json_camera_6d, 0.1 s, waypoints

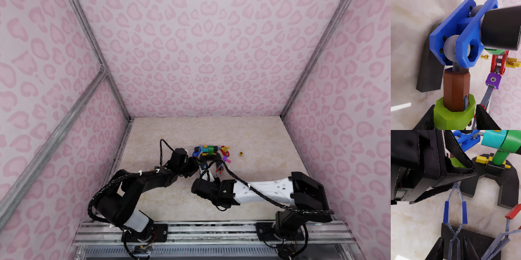R 48 249 800, -20 -5 98, 95 -27 18, 21. L 23 192 877, 69 4 72, 55 -68 -48, 45. Camera 872, -1 -66 -75
{"right": {"position": [0.048, 0.249, 0.800], "rotation": [-0.256, -0.961, -0.103, 0.946, -0.271, 0.178], "gripper": 0.021}, "left": {"position": [0.023, 0.192, 0.877], "rotation": [-0.477, -0.729, 0.491, 0.547, -0.683, -0.484], "gripper": 0.045}}

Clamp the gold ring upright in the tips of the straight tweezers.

{"right": {"position": [0.059, 0.254, 0.773], "rotation": [-0.272, -0.958, -0.091, 0.943, -0.284, 0.173], "gripper": 0.021}, "left": {"position": [-0.002, 0.182, 0.860], "rotation": [-0.515, -0.731, 0.447, 0.551, -0.682, -0.481], "gripper": 0.046}}
